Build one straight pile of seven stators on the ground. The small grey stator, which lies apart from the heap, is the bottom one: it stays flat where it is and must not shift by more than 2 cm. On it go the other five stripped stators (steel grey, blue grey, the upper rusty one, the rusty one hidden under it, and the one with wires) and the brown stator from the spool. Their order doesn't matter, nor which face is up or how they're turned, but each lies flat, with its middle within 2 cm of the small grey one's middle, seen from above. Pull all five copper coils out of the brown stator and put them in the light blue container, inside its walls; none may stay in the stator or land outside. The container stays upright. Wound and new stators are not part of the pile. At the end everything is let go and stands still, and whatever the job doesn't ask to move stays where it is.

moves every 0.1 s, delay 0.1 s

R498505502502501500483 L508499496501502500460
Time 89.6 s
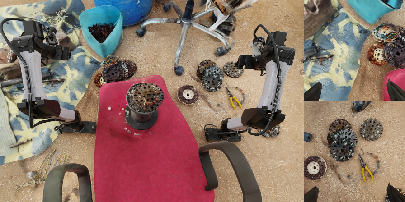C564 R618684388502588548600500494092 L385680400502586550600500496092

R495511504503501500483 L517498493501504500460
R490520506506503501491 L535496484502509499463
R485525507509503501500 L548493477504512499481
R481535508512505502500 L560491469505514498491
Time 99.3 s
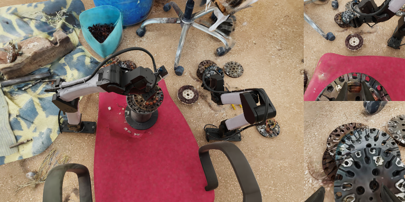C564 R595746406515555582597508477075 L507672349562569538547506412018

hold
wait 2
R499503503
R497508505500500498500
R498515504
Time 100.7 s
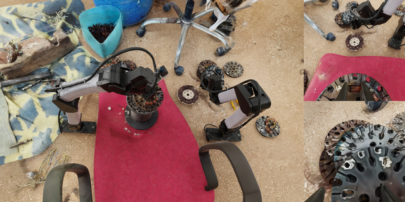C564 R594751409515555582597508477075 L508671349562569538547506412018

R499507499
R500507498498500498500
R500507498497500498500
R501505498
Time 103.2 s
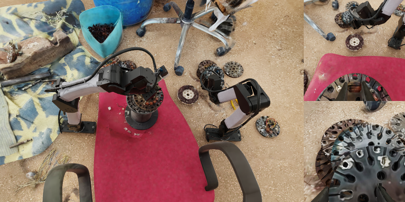C564 R595752409517555582597504476062 L508671349562569538547506412018

R499500498500500501460
R499498498500500501460
R499496498
R500494498
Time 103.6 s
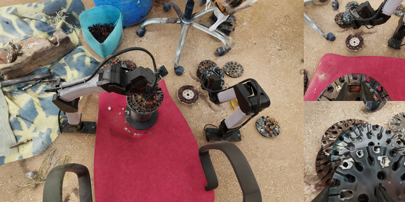C564 R595751409517555581597505476062 L508671349562569538547506412018

R500492499
R499489500
R499487501
R499483503
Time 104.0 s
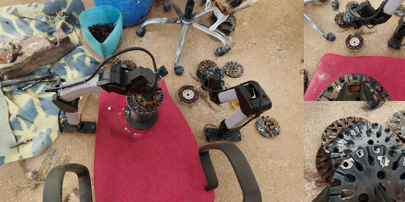C564 R595751408517558580597504477061 L508671349562569538547506412018

R499479504503500501490
R499472506505500501490
R499464508506500501490
R498458512508500501490
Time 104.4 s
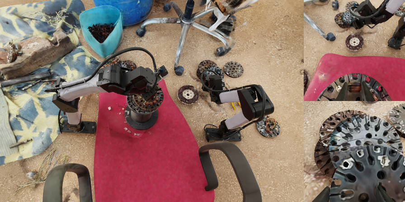C564 R595752404516563576597503477061 L508671349562569538547506412018

R498451517511500501490
R498450523514501501490
R498450527517501500490
R498450529518501500490
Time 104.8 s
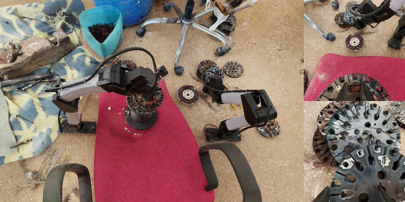C564 R595752400515568572597502478061 L508671349562569538547506412018

R499450529518502500490
R499450529518502500490
R499450529518502500490
R500453527516502500490
R501463521513502499490
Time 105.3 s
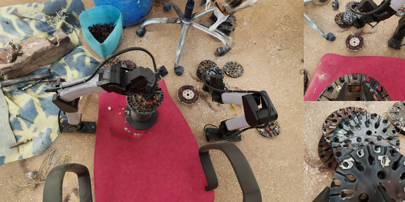C564 R594747403514564576597505478061 L508671349562569538547506412018

R503479511507502498490
R504495502502501497490
R503503498
R501504498
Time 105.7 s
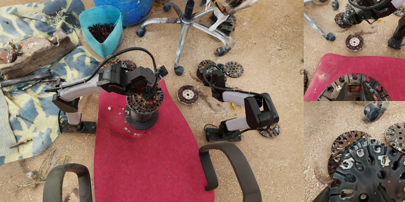C564 R595739408516556581597507477061 L508671349562569538547506412018

R500504498
R500504498
R500504498
R503504500498500500490 L495500509500498500490
R505504503 L490500518500496500490
R509503507496500500490 L478501537501493499490
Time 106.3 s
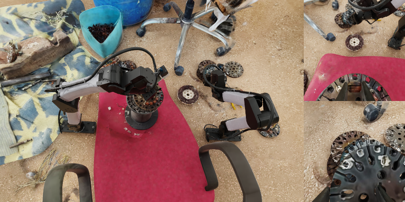C564 R595739408516556581597506477061 L508671350562569538548506412018

R513503510495500500490 L466502554502490499490
R515502516494500500490 L454498567502488498490
R516499520494499500490 L449494569503488496490
R518498524493499500490 L448498569503488497490
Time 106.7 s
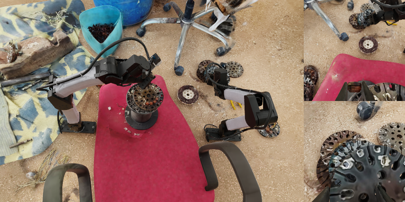C564 R601740410520560578596503474061 L499672369558566548560506420018

R521498526493499500490 L450505567502489499490
R525500528492499499490 L453511566502489500490
R528500529491499499490 L454514566501490500490
R530501530490499499490 L454515564501491499490
